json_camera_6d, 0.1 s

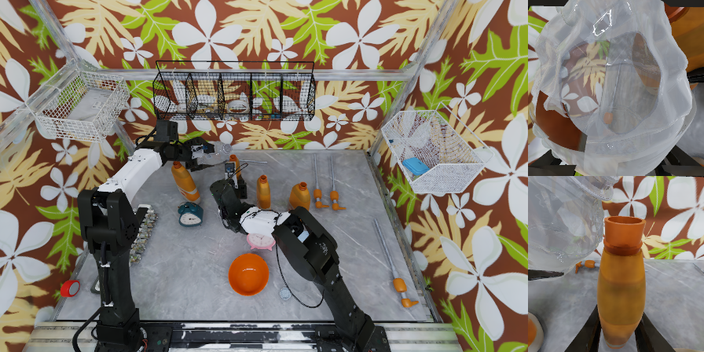R -111 5 863, -1 -60 80, 100 -1 1, 37. L -207 -78 878, 64 0 76, 10 99 -9, 73. Camera 800, 0 -63 -78
{"right": {"position": [-0.111, 0.005, 0.863], "rotation": [-0.006, -0.802, -0.597, 1.000, -0.012, 0.006], "gripper": 0.037}, "left": {"position": [-0.207, -0.078, 0.878], "rotation": [0.758, -0.131, -0.639, 0.099, 0.991, -0.086], "gripper": 0.073}}

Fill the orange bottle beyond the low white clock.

{"right": {"position": [-0.110, 0.003, 0.861], "rotation": [-0.003, -0.797, -0.604, 1.000, -0.010, 0.008], "gripper": 0.015}, "left": {"position": [-0.220, -0.101, 0.844], "rotation": [0.886, 0.042, -0.462, -0.012, 0.998, 0.068], "gripper": 0.061}}
